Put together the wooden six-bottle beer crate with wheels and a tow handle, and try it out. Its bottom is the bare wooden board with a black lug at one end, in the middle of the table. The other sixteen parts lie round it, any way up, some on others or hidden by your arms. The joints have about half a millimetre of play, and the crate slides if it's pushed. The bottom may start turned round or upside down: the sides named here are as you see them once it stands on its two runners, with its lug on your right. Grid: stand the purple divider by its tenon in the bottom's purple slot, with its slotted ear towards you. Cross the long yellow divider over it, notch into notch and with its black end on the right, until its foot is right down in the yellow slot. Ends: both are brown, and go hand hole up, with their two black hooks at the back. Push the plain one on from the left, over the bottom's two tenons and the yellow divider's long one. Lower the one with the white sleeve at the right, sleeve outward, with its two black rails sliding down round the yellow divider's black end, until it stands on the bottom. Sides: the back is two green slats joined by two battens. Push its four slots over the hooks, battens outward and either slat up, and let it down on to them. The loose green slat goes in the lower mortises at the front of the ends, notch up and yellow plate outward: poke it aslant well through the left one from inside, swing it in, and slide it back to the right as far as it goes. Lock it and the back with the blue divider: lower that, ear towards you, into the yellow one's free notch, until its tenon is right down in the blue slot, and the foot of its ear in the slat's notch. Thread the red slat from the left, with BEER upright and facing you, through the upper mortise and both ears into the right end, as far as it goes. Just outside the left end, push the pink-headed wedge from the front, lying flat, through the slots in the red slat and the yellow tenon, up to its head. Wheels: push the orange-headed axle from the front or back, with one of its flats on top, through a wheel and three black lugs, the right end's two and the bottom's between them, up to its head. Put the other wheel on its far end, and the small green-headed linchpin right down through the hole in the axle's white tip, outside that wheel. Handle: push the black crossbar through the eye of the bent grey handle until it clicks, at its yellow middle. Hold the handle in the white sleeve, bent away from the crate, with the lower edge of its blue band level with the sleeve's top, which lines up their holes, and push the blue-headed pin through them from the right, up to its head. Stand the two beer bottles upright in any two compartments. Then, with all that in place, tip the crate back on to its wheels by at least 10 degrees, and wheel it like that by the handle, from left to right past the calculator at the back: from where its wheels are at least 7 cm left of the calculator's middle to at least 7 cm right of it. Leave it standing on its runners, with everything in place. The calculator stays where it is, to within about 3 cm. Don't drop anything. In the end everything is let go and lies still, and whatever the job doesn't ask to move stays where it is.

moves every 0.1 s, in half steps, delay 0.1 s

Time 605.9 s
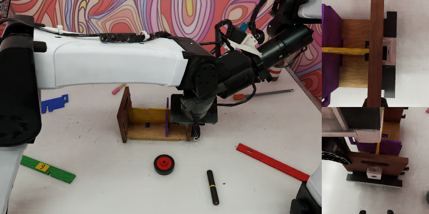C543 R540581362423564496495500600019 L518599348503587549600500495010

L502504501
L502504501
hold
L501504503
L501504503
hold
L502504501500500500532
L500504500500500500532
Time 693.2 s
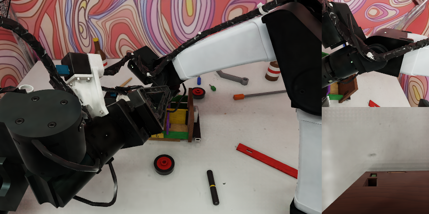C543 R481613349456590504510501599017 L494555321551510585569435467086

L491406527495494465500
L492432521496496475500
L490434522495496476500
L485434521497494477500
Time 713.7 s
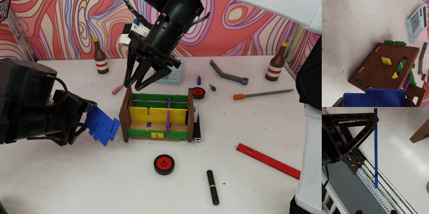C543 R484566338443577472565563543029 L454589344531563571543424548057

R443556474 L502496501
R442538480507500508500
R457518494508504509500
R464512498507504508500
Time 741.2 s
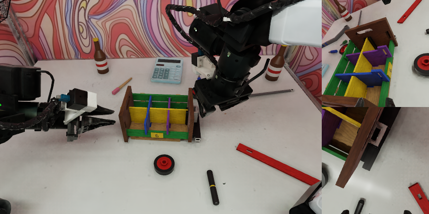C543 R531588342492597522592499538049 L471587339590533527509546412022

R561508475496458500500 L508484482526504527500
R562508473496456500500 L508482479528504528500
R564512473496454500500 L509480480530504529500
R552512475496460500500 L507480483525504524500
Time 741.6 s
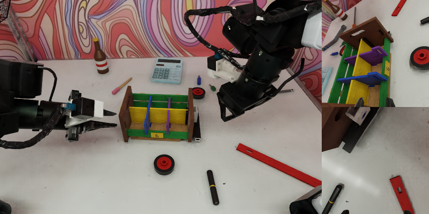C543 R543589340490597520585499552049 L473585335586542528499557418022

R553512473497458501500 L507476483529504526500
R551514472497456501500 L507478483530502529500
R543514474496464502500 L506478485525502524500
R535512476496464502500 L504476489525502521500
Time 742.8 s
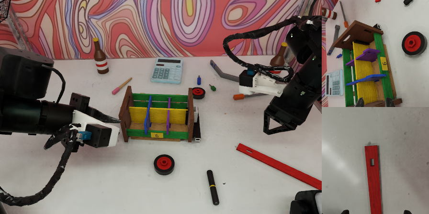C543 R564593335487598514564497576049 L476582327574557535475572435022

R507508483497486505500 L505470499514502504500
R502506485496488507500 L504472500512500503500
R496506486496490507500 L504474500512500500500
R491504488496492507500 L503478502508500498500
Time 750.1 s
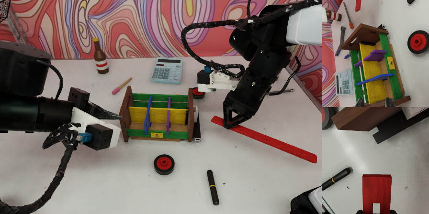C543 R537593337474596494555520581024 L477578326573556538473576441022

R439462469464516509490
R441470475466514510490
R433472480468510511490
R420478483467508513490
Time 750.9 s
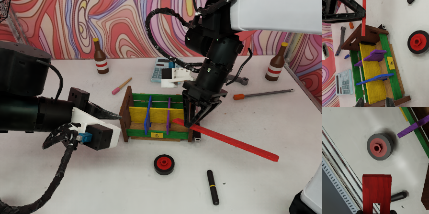C543 R515589332464587466557549566024 L477578326573556538473576441022

R447494495482506511490
R452494495483504509490
R462490498488504509490
R466490503492504509490
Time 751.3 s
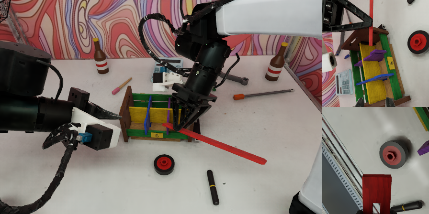C543 R509590331461583459557556560024 L477578326573556538473576441022

R471494502493504508490
R473496503493502508490
R473498503493502508490
R472498504496502507490
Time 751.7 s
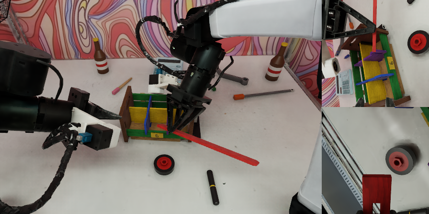C543 R506591331459580457557559557024 L477578326573556538473576441022

R472496504496502507490
R479494504496502507490
R485492505499502506490
R488488505
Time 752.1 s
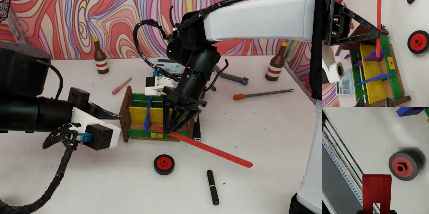C543 R503592330458579455557561555024 L477578326573556538473576441022

R490488506
R491488504
R491488504
R494490503
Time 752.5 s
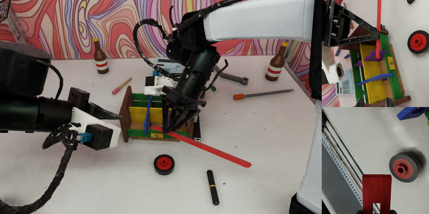C543 R503592331457579456556562555024 L477578326573556538473576441022

R495492501
hold
hold
hold
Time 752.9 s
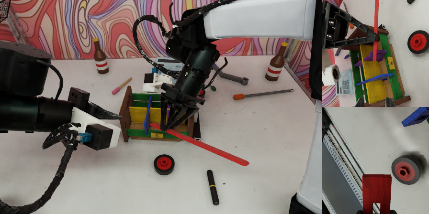C543 R502591331456578456555562555024 L477578326573556538473576441022

hold
hold
hold
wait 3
L521516512500500500514
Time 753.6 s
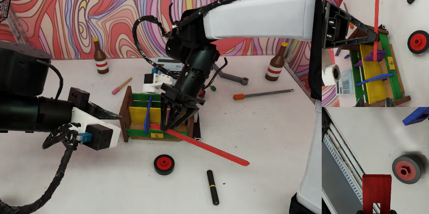C543 R502591331456578456555562555024 L477578326573556538473576441022

L542528522500500500514
L561542533501500498508
L564548537
L557542538
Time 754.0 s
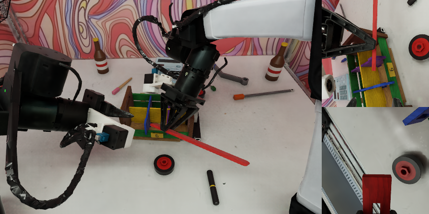C543 R502591331456578456555562555024 L483583329572559536470574440035

L539518528506498494500
L534516522506498494500
L529516517505500496500
L530520515
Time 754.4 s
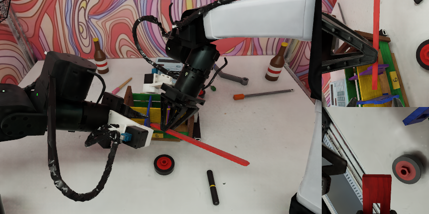C543 R502591331456578456555562555024 L490587333573558537471575441035

L524520514
L521514512
L517508510
L517508510
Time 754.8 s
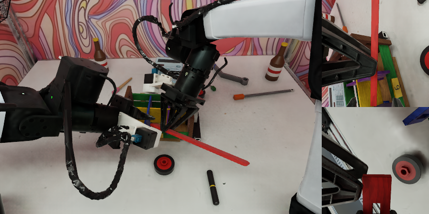C543 R502591331456578456555562555024 L493590335573558537471575441035

L518510508
L518510508
L515506506
L510500506
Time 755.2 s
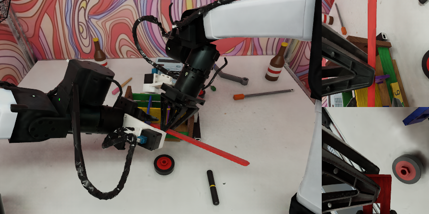C543 R502591331456578456555562555024 L495592336573558537470575441035

L509496505
L507498504
L505498503
L505500503
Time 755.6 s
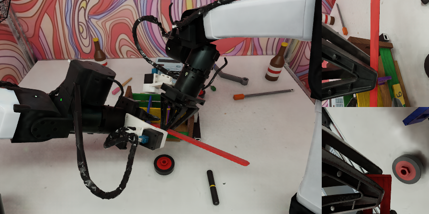C543 R502591331456578456555562555024 L496592336573557538471576441035

hold
hold
hold
hold
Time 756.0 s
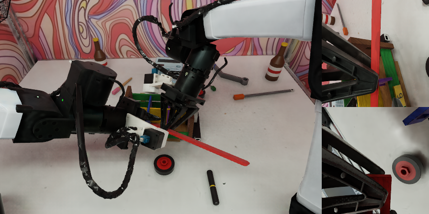C543 R502591331456578456555562555024 L496592337573557538471576442035

hold
hold
hold
L498500499500500500464
L498500499500500500464
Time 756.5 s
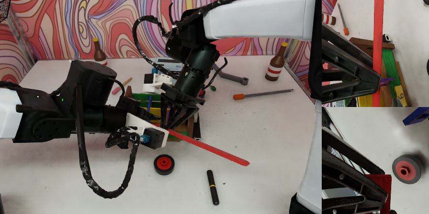C543 R502591331456578456555562555024 L496592337573556538472576442025

L498500499500500500485
L500498500501500498495
L500498500501500498495
L500498500501500498495
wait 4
R500502500500500500527
R500502500500500500527
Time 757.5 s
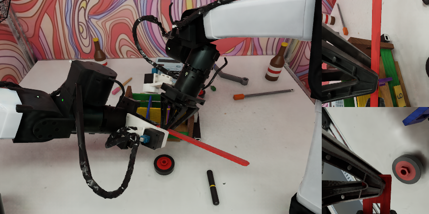C543 R502591331456578456555562555025 L496592337573557538472576441005

R500502500500500500522
L497506498
L495510497
L493510496
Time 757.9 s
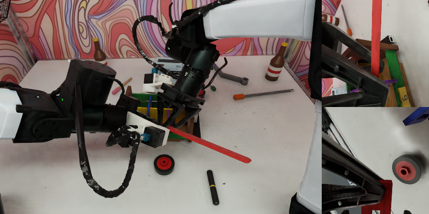C543 R502591331456578456555562555049 L497591337574555539473577443005

L495508497
L497506498
L498504496
L498504496
R512484512 L499504497
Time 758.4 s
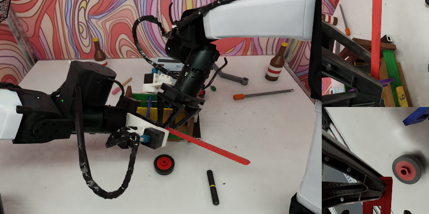C543 R502591331456578456555562555049 L496592337574555538473577442005

R522466522 L498502499
R522450529505506499500 L488498493502504508495
R524444530511510497500 L475496488504510516495
R500464512520518493500 L454492480507518527495
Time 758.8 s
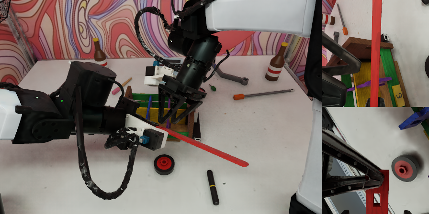C543 R503587334455578457556562555049 L495593336573557538470576442005

R480478498528524491500 L440490476509524536495
R464486495536532491476 L425488477508528542495
R453490498542536492476 L416494474506530545495
R466494515534532494488 L435502476502524536495
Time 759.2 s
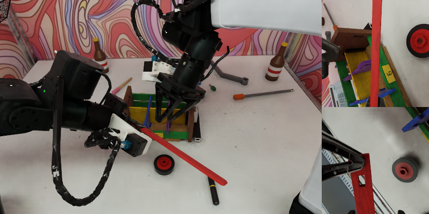C543 R500584332456584469564554555032 L486590334566566535455573448006

R469496526533534496500 L431508471495524536495
R468496528534536497500 L425508470491522536495
R471494522534534497500 L424500476493520533495
R465486517536532498500 L419494476487516530495
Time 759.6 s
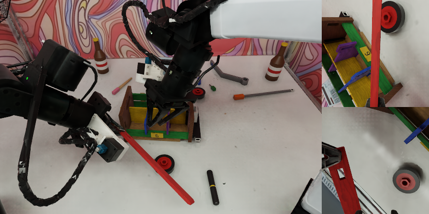C543 R494587331458589485573543553026 L474591332556578530439563452006

R465484524538534499500 L416496474482514531495
R467486525537536501500 L415496476477510531495
R464486523539538500500 L413498479472502528495
R460484525542542499500 L410502484466496527495
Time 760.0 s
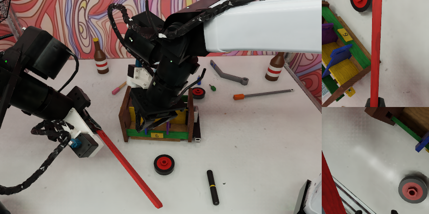C543 R488588329461592501580533550026 L461589331544586525431551449006

R468480528538536502500 L433506484468496519495
R467480529540540503500 L441508491466490515495
R464484530542544499500 L442508496464484509495
R454488527548546498500 L435508516463474508495
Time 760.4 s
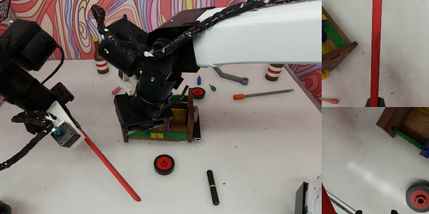C543 R482587328465592520587524543026 L450589333534592518431537437006

R446490524549548496500 L434508522464470507495
R447480532551550500500 L437514526466470503495
R449472535552552502500 L436516527467468501495
R470468536544542505500 L457512514475478499495
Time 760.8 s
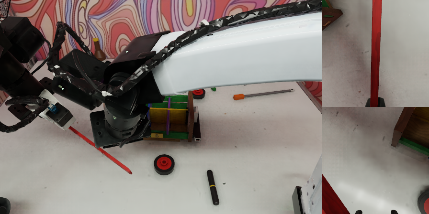C543 R473591326476588540594511532026 L438591340526596511445524420006

R476470533543542502500 L459514515476478498495
R477472528544542500500 L454518519476474498495
R479472525538536502500 L459516518477476496495
R477478519540536498500 L456522520477474496495
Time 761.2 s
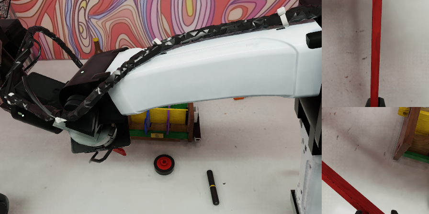C543 R467590327484581557598506519026 L429594345524597506458516411006

R480476518541540496500 L456522520477472496495
R477472519543538497500 L450524522479468497495
R485476514540534495500 L454526519480470495495
R508474518531524495500 L461524515481472496495
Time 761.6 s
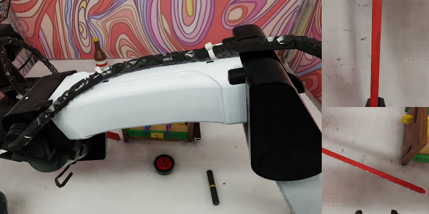C543 R459591326495572569600503505026 L421598350524597502472509404006

R515470522524516498500 L462524517483474497495
R520470521520510498500 L478516510488482497495
R512470519519508499500 L479516509488484497495
R508472518516506500500 L480516507489486498495
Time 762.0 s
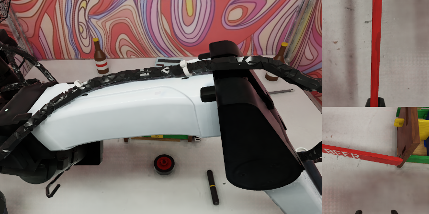C543 R460591326501569573600500498026 L416601353524597501483505402006

R506472517515504502500 L481516505489488498495
R503478515513502501500 L486518504489488498495
R503484511509502501500 L492518502489488498495
R502490508506502501500 L501516498490492497495
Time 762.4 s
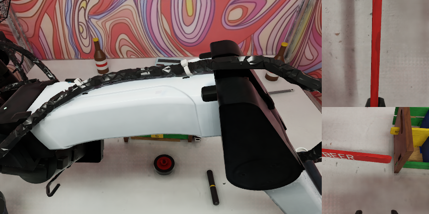C543 R460589328502565576600500497026 L413603355524597501489504401006

R501494505 L507514495490494497495
R499496502 L514514492490496497495
L520514489489498496495
L520514486488500497495
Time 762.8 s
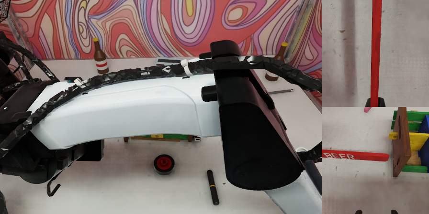C543 R461588329503563578600501496026 L413603356524597503492505400006

L516514484486500496495
L510514483488500497495
L506514482488498497495
L506514482488500497495
